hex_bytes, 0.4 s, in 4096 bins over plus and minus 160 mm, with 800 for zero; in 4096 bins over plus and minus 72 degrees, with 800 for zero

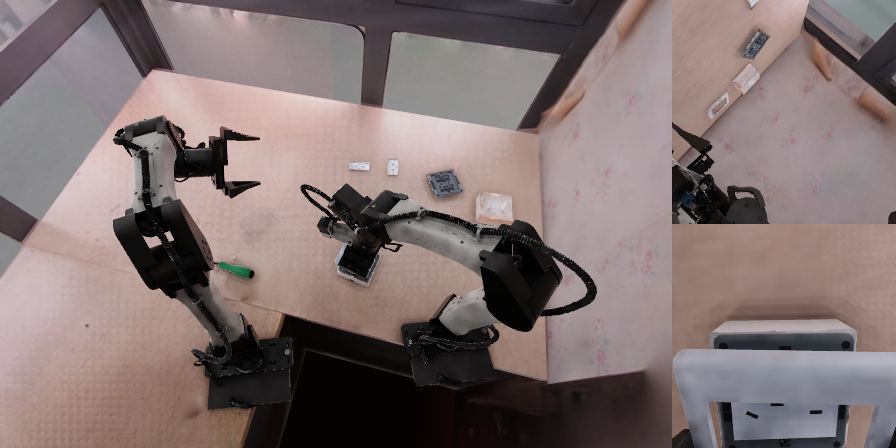R 38 782 343, -13 99 11, 44 -4 90, 86. L -194 606 490, 88 35 31, 8 -76 65, 94. Camera 865, -2 88 48, 100 2 0

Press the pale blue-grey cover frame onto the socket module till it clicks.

7F680A84B8107D8800845800800800800800800000
